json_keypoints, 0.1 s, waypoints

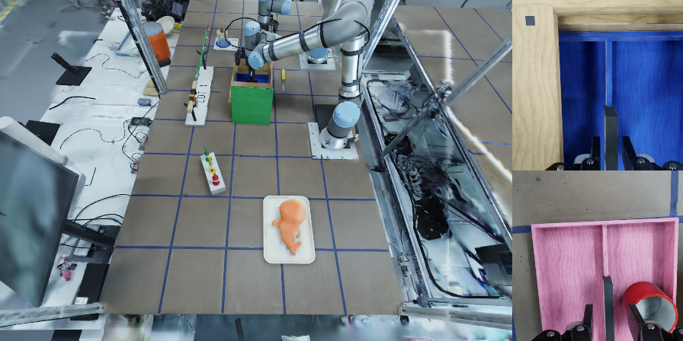R 399 -345 94, 0 0 -100, 4 100 0, 32. L 462 7 103, 0 0 -100, -3 -100 0, 22. Camera 455 1131 1014, -2 -48 -87, -100 -1 3
{"right": {"points": [398.4, -344.7, 214.0, 397.6, -370.8, 94.1, 399.6, -319.0, 94.0]}, "left": {"points": [462.0, 6.5, 222.5, 461.1, -14.4, 102.5, 462.5, 27.6, 102.6]}}

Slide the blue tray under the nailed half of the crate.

{"right": {"points": [397.8, -344.8, 213.3, 397.5, -370.4, 93.3, 399.4, -318.9, 93.4]}, "left": {"points": [461.3, 7.0, 229.3, 461.2, -14.4, 109.4, 462.3, 27.6, 109.2]}}
